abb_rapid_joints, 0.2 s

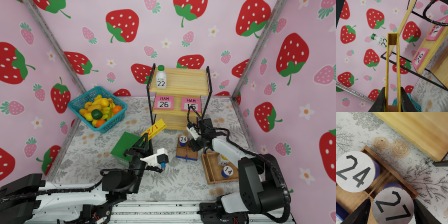R joints 11 88 47 -24 -9 -19, 326 -210 48, 39 25 -89, 53 -85 0, 59. L joints -74 78 32 67 -58 85, 227 23 297, 95 -25 18, 6 -43 -90, 17. Camera -52 -59 791, 63 0 -77, -1 -100 0
T_ROB_R: MoveAbsJ [11.3,87.6,46.5,-23.6,-9.5,-18.5], vmax, fine, tool0;
T_ROB_R: g_MoveTo 59.4;
T_ROB_L: MoveAbsJ [-74.5,78.2,31.8,67.4,-57.8,84.9], vmax, fine, tool0;
T_ROB_L: g_MoveTo 17.3;

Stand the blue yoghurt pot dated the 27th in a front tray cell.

T_ROB_R: MoveAbsJ [11.2,87.6,47.1,-22.9,-9.6,-18.0], vmax, fine, tool0;
T_ROB_R: g_MoveTo 59.8;
T_ROB_L: g_MoveTo 0.0;
